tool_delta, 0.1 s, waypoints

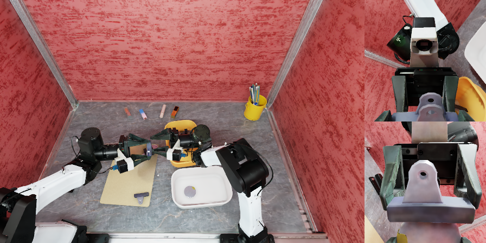R -104 666 431, -99 -8 -15, -1 -87 49, 50. L -127 643 394, 99 8 13, 0 87 -49, 58. Camera 888, 0 77 63, 100 0 0

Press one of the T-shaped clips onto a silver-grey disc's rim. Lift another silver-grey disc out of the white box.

R510501501501502497493 L493502500501497500459
